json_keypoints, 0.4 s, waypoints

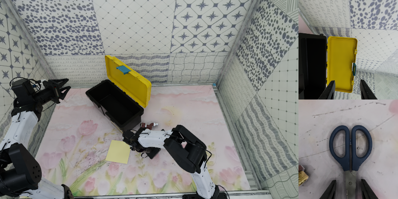R 264 -88 14, 30 -38 -87, -79 -61 -1, 39. L 475 340 317, 84 -50 -22, 20 -9 97, 41. Camera -103 -47 893, 63 -2 -78, -3 -100 0
{"right": {"points": [228.0, -42.0, 119.0, 287.7, -69.9, 14.4, 240.5, -106.1, 14.0]}, "left": {"points": [375.2, 399.9, 343.5, 481.6, 336.8, 346.4, 469.3, 342.4, 287.3]}}

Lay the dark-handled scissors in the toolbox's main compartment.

{"right": {"points": [227.8, -44.3, 116.2, 288.0, -73.2, 12.1, 240.5, -109.9, 12.1]}, "left": {"points": [375.2, 399.9, 343.5, 481.6, 336.8, 346.6, 469.2, 342.5, 287.0]}}
